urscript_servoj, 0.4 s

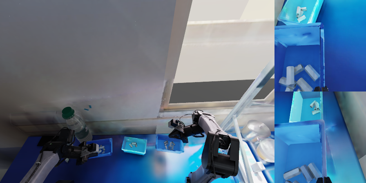R joints -16 92 60 -70 -50 -99, 257 -243 134, 7 78 -62, 98 -17 -11, 3. L joints -3 56 37 -57 45 78, 166 189 132, 14 -70 -70, -99 -11 -9, 3. Camera -109 -50 892, 70 0 -71, -3 -100 -2
servoj([-0.2801, 1.6112, 1.0483, -1.2265, -0.8717, -1.7235]) # right
rq_move(247) # right
servoj([-0.0467, 0.9826, 0.6457, -0.9865, 0.7849, 1.3682]) # left
rq_move(248) # left

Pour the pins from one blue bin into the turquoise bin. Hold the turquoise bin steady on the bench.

servoj([-0.1314, 1.4203, 1.0451, -1.0977, -0.7173, -1.4710]) # right
rq_move(255) # right
servoj([0.0503, 1.0165, 0.6669, -1.0691, 0.8028, 1.5028]) # left
rq_move(255) # left
